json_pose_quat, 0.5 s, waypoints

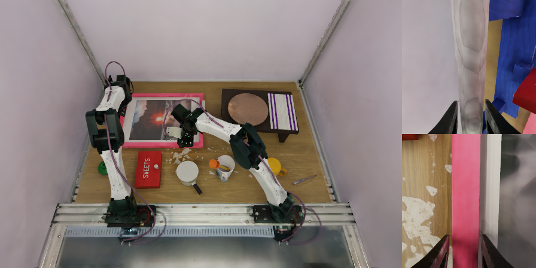R 318 108 30, 0 34 -94, 100 0 0, 21. L 446 466 87, 1 66 -75, 5 -75 -66, 16. Camera -173 16 950, 51 0 -86, 0 -100 0
{"right": {"position": [0.318, 0.108, 0.030], "rotation": [0.120, -0.698, -0.695, -0.122], "gripper": 0.021}, "left": {"position": [0.446, 0.466, 0.087], "rotation": [0.354, -0.935, -0.020, -0.015], "gripper": 0.016}}

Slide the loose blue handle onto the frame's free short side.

{"right": {"position": [0.319, 0.109, 0.030], "rotation": [0.123, -0.696, -0.697, -0.124], "gripper": 0.010}, "left": {"position": [0.449, 0.481, 0.087], "rotation": [0.364, -0.931, -0.013, -0.009], "gripper": 0.000}}
